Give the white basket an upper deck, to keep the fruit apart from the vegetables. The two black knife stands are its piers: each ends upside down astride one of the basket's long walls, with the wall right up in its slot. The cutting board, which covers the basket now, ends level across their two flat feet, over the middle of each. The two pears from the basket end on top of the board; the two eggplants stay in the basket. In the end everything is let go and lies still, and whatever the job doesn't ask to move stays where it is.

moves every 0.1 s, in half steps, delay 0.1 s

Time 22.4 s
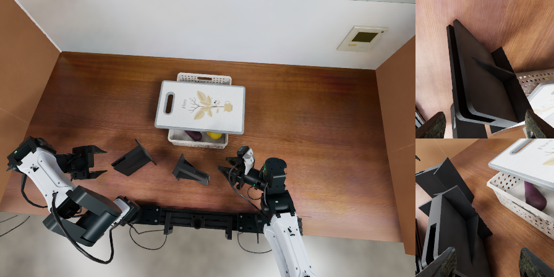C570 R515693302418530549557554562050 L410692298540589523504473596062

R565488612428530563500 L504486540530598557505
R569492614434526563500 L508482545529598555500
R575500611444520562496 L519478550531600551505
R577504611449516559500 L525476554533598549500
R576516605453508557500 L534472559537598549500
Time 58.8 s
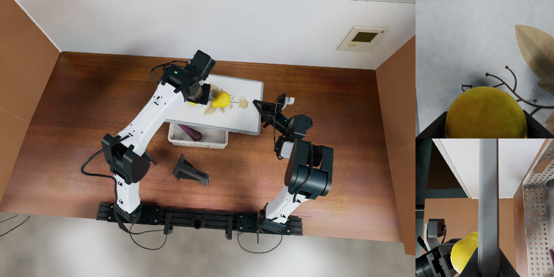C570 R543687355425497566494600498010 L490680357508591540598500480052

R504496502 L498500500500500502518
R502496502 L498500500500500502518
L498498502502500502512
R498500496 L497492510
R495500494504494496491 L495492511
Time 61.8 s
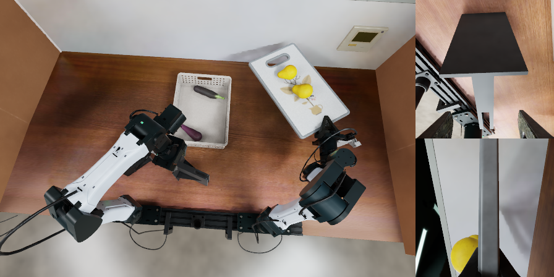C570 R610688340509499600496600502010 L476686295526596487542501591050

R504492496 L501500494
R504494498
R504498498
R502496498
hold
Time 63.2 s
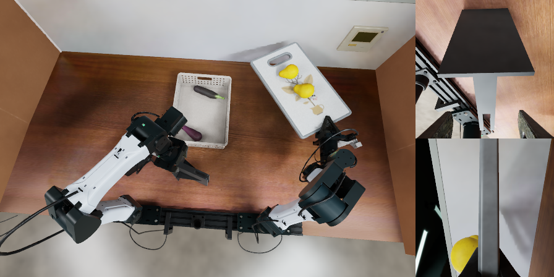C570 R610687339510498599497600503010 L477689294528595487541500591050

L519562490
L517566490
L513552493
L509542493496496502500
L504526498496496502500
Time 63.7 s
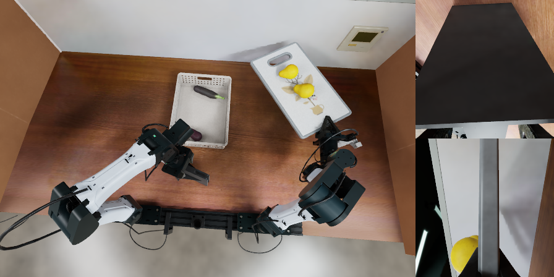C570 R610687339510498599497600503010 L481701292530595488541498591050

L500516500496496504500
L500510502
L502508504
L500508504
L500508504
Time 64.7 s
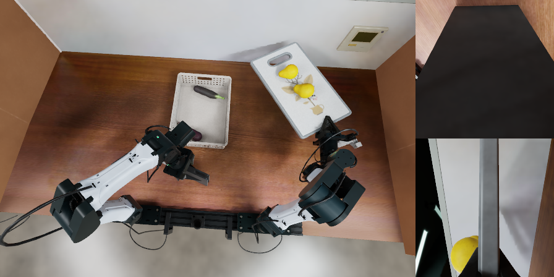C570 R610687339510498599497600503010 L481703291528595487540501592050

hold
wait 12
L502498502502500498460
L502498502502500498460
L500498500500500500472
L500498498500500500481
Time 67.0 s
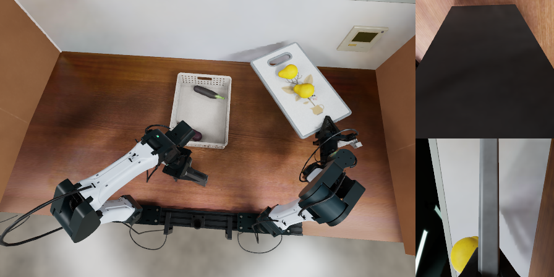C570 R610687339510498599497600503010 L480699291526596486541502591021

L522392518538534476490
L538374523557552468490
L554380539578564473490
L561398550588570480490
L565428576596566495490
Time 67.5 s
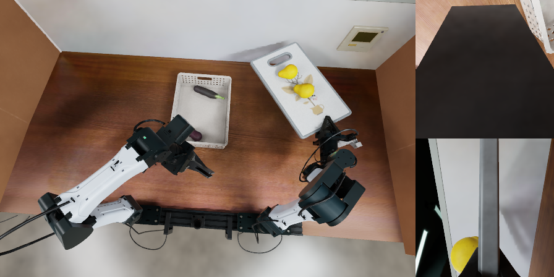C570 R610687339510498599497600503010 L489681297540591509561466572021

L561446591601560511490
L562464609605552526490
L566482622608544538490
L563500631607532552490
L555512631608522564490
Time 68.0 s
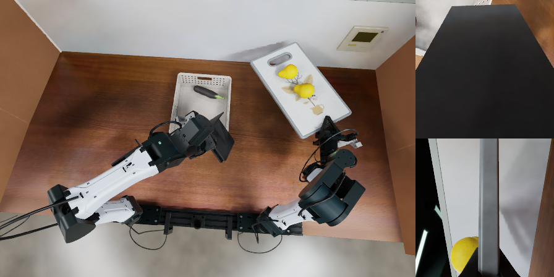C570 R610687339510498599497600503010 L508675318546573551579440515021

L542534629604508577490
L534550627601496587490
L516562611587484590490
L503566596577478589490
L486548566557476573490
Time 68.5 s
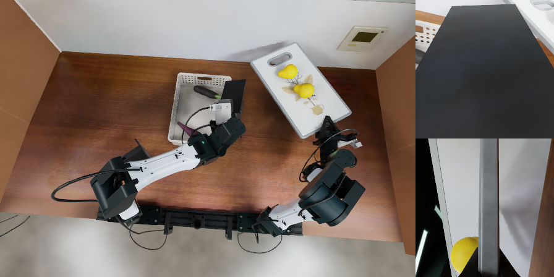C570 R610687339510498599497600503010 L523685343525542587595473486021

L476530542540478561490
L474508519524484542490
L478492506514490525490
L484486502509492513490
L490486499507494507490
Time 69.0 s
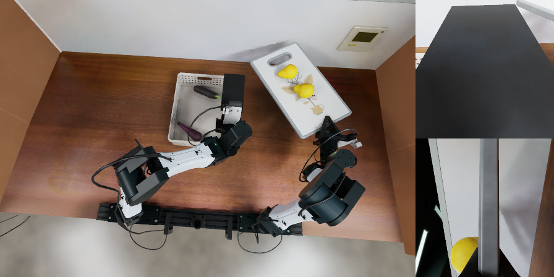C570 R610687339510498599497600503010 L521690349510533594599498490021

L492488499507496505490
L494488499506496503490
L494490499504496504490
L494496499
L496496498
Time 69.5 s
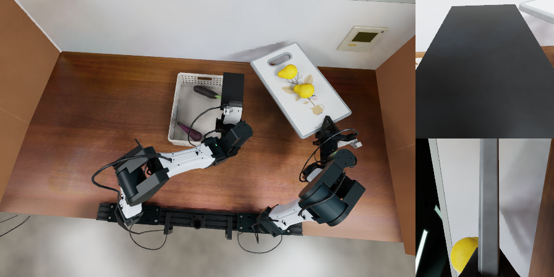C570 R610687339510498599497600503010 L521689349508531595600501492021

hold
hold
hold
hold
hold
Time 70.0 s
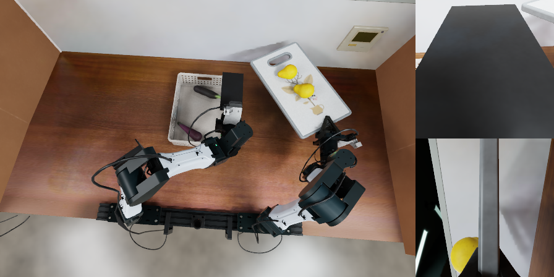C570 R610687339510498599497600503010 L520689349507531595600502492021

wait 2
L502500502
L504504502500502496490
L504508504
L506514503499500494490
L504522504
L504528504
L504534502
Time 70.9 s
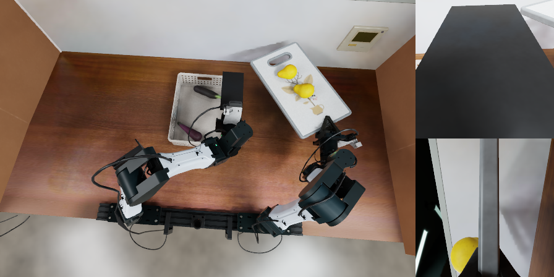C570 R610687339510498599497600503010 L521688349508529595600499492021

L502540502
L500540500
L500534500
L502530502
L502528502
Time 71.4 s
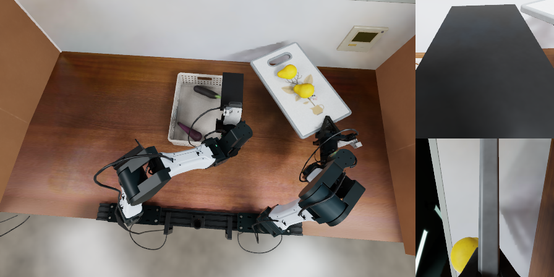C570 R610687339510498599497600503010 L521689349507529595600500492021

L502528502
L502526502
L500524500
L500516500
L500506502
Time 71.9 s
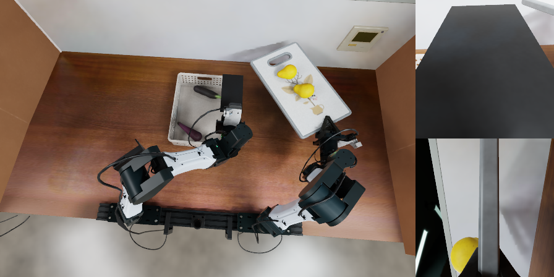C570 R610687339510498599497600503010 L521693349507531595600500492021

hold
hold
hold
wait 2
L500506500
L500510500
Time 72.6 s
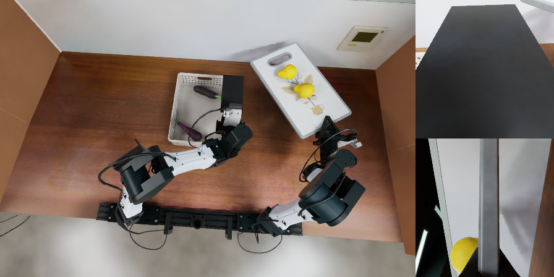C570 R610687339510498599497600503010 L521693349508530595600499492021

L498518500
L498522500
L498520498
L498518498
L498518500
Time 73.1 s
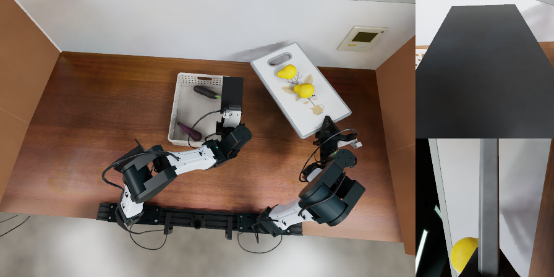C570 R610687339510498599497600503010 L521696349508530595600499492021

L498516500
L498518500
L500520500
L500518500
L498520498
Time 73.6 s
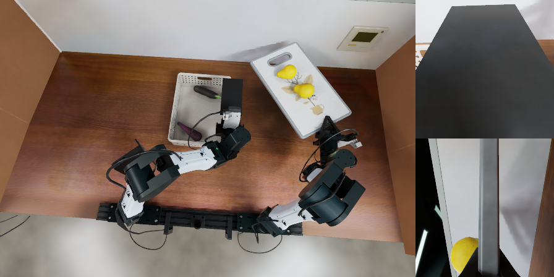C570 R610687339510498599497600503010 L521699349508530595600499492021

L498520498
L498516500
L498518500
L500518500
L500518498
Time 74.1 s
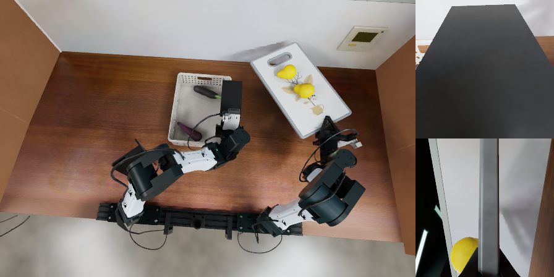C570 R610687339510498599497600503010 L521702349508530595600499492021

L498520498
L498520500
L498518500
L498518500
L500518498
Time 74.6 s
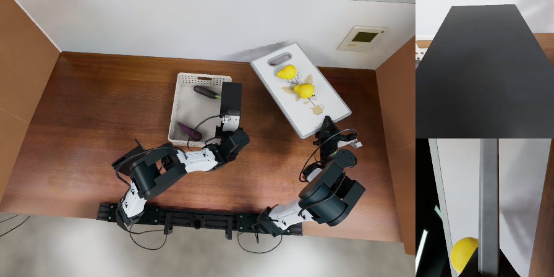C570 R610687339510498599497600503010 L521705349508530595600499492021

L500518498
L500520498
L498520500
L498518500
L498518500
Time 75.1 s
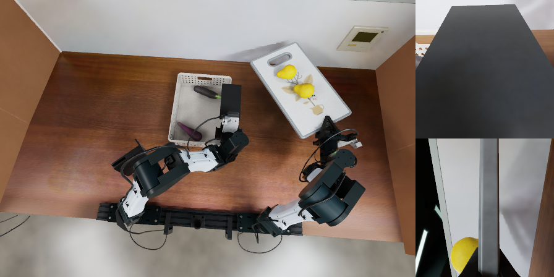C570 R610687339510498599497600503010 L521708349508530595600498492021

L498522498
L498524498
L498530498
L500536496496502504490
L500540496497502506490
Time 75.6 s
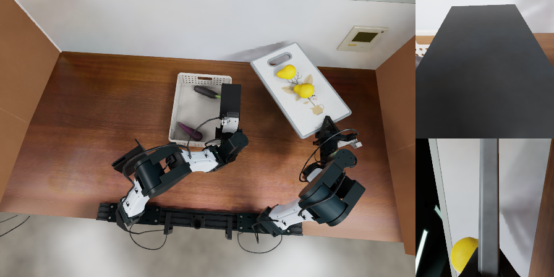C570 R610687339510498599497600503010 L521708349508528596600496493021

L500500500500500500490
hold
hold
hold
L500502500500500500537
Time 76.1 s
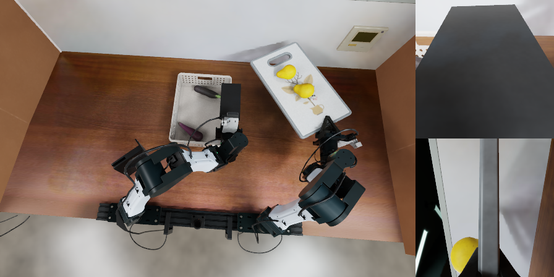C570 R610687339510498599497600503010 L521708349508527596600496493021

L500502500500500500537
L500502500500500500527
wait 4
L499498486
L498494474
L492488453
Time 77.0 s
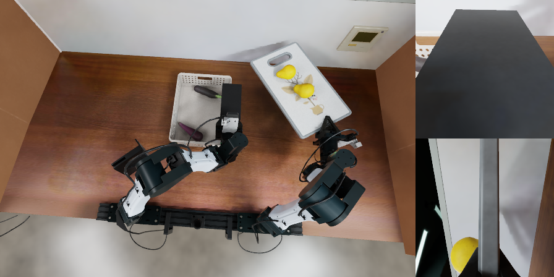C570 R610687339510498599497600503010 L521709349507527596600496494056

L493474430
L494458420502500498500
L490448421
L464450441494504519500
L440458457484510542500
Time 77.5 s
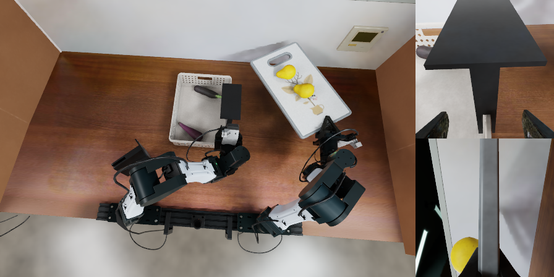C570 R610687339510498599497600503010 L519707334508532594599505490056

L418456482473520555500
L413456494466528561500
L396464502454536563500
L391470498446542561500
L388464488438548550495
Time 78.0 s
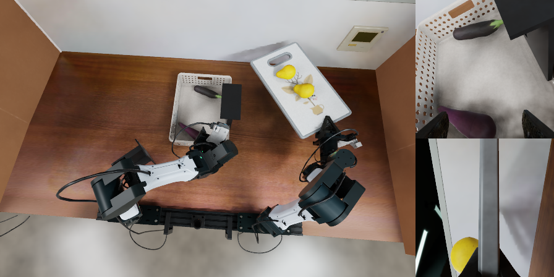C570 R610687339510498599497600503010 L494703331496560580585545471056

L392456482435550540495
L395444476436548522495
L399442469437546512500
L400442459440542500500
L403444453443538491500
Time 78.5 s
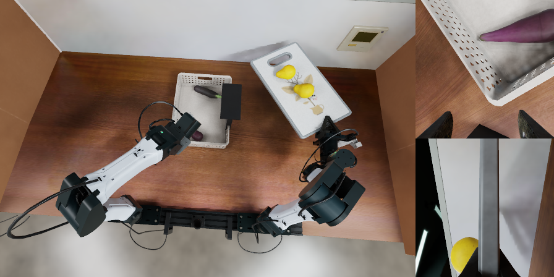C570 R610687339510498599497600503010 L462696324487590541565539435050

L404444445448532483500
L406444441454526478500
L418450443464522475500
L429456448471518475500
L454466464482518480500
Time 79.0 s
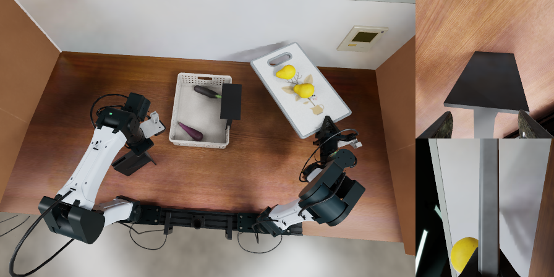C570 R610687339510498599497600503010 L436689310494600504565507424050

L474470478492516483500
L495476492501514486500
L504480500505510487500
L510482503505508489500
L510482503505506491500
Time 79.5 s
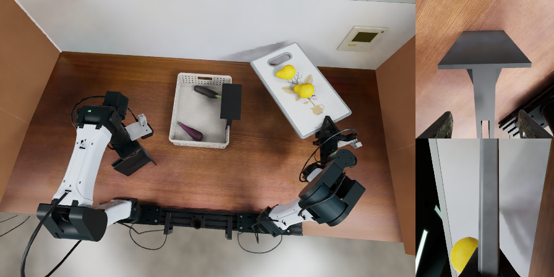C570 R610687339510498599497600503010 L432688307499600498562499421050

L508482503507504493500
L508482503507504493500
L506484503506502495500
L504490502
L502496502
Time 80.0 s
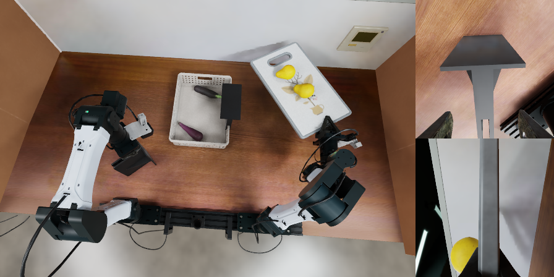C570 R610687339510498599497600503010 L433685308502600500560499420050

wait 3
L496510498498500504500
L494522499495498509500
L489546493486496519500
L485568489479496528500
L483588486469496537500
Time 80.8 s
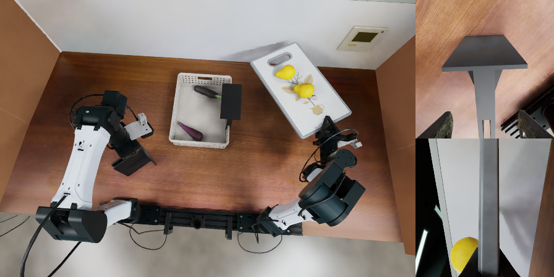C570 R610687339510498599497600503010 L432688307498600498560500420050

L481594486466496541500
L479580486472494539500
L479564488477494534500
L483542490486496525500
L487530491490498517500
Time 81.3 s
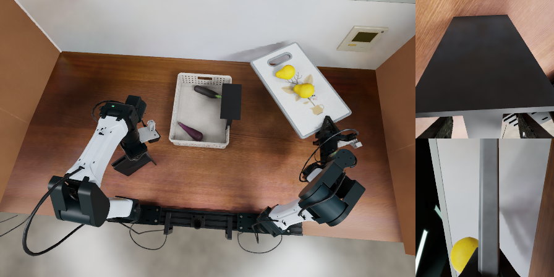C570 R610687339510498599497600503010 L431700307482597483561498421050

L489524489493498513500
L491522489493500511500
L493522489493500511500
L493520489493500511500
L493516493493500509500
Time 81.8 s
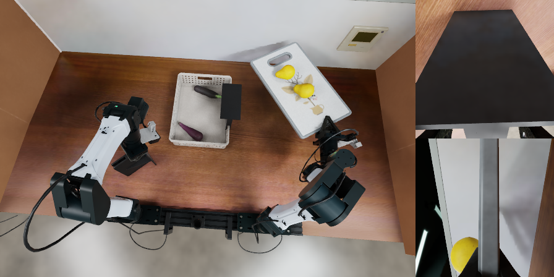C570 R610687339510498599497600503010 L430701306478596482562499421050

L496512496496500504500
L498506498
hold
hold
hold
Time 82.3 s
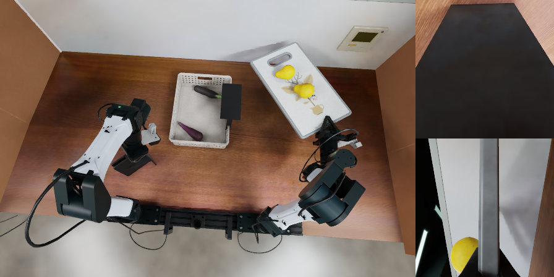C570 R610687339510498599497600503010 L430702305476595481562499421050

L502500500500500500460
L502500500500500500460
L500500500500500500472
L500500500500500500481
L500500500500500500481
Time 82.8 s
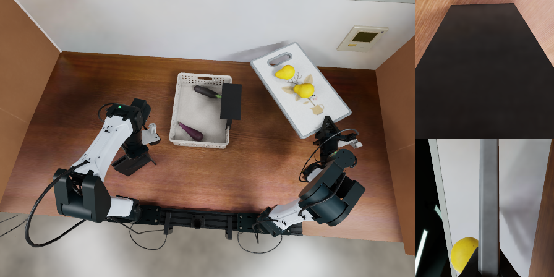C570 R610687339510498599497600503010 L430702305476595481562499421021

L500500500500500500481
L502488502
L506474503
L514456519508498501490
L518436537518498500490
L521436574550492501490
L521444596573488505490
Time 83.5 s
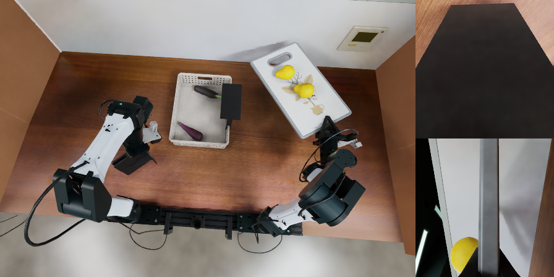C570 R610687339510498599497600503010 L432698308476596485562504421021

L520450609591478503490
L516446607599472501490
L515454595596464493490
L516462587591462485490
L526460580588462474490
